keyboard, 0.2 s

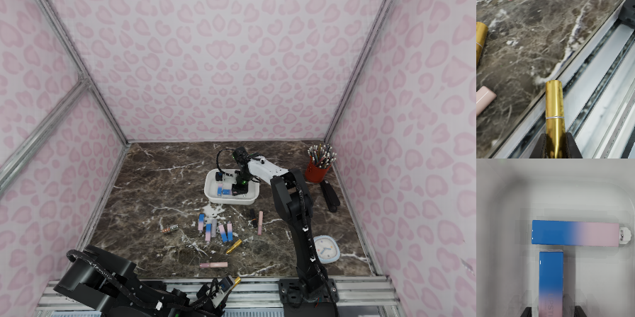R -11 859 519, -35 94 2, 5 0 100, 36. L -35 867 117, 61 62 49, 62 0 -78, 17. Camera 885, 0 77 64, 100 -1 0

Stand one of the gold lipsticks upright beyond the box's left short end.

R> s1 L> r2 x17
